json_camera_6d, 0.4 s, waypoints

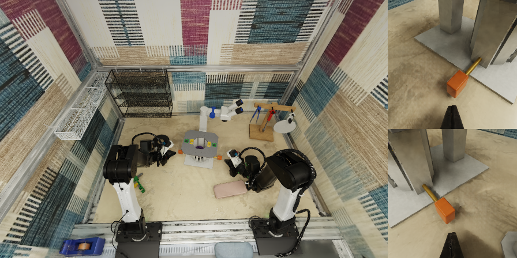R 189 189 948, -59 -24 77, 75 -51 42, 0. L -121 147 986, 80 -6 60, 49 66 -58, 0. Camera 884, -1 -63 -77
{"right": {"position": [0.189, 0.189, 0.948], "rotation": [-0.296, -0.827, -0.478, 0.753, -0.510, 0.416], "gripper": 0.000}, "left": {"position": [-0.121, 0.147, 0.986], "rotation": [0.356, -0.752, -0.554, 0.485, 0.656, -0.578], "gripper": 0.000}}

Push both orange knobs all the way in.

{"right": {"position": [0.183, 0.176, 0.959], "rotation": [-0.276, -0.823, -0.497, 0.771, -0.499, 0.397], "gripper": 0.000}, "left": {"position": [-0.115, 0.136, 0.994], "rotation": [0.357, -0.739, -0.571, 0.501, 0.667, -0.551], "gripper": 0.000}}
